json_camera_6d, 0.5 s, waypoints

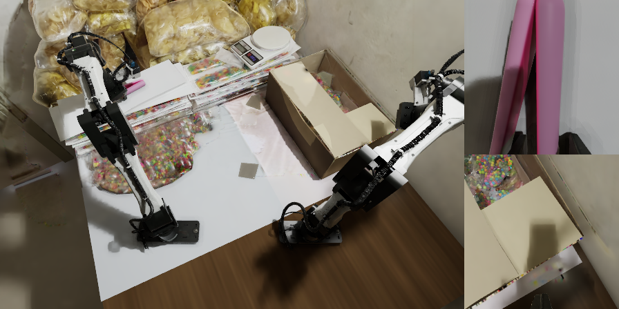R 478 -99 746, 6 -5 100, 99 8 -6, 0. L -396 -214 945, 6 16 98, 63 76 -16, 32. Camera 896, -1 -48 -88
{"right": {"position": [0.478, -0.099, 0.746], "rotation": [0.081, -0.995, -0.058, 0.995, 0.085, -0.056], "gripper": 0.000}, "left": {"position": [-0.396, -0.214, 0.945], "rotation": [0.771, -0.634, 0.058, 0.634, 0.756, -0.165], "gripper": 0.032}}

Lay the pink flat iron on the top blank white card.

{"right": {"position": [0.478, -0.100, 0.746], "rotation": [0.081, -0.995, -0.058, 0.995, 0.084, -0.055], "gripper": 0.000}, "left": {"position": [-0.392, -0.218, 0.892], "rotation": [0.777, -0.628, 0.038, 0.627, 0.768, -0.129], "gripper": 0.033}}
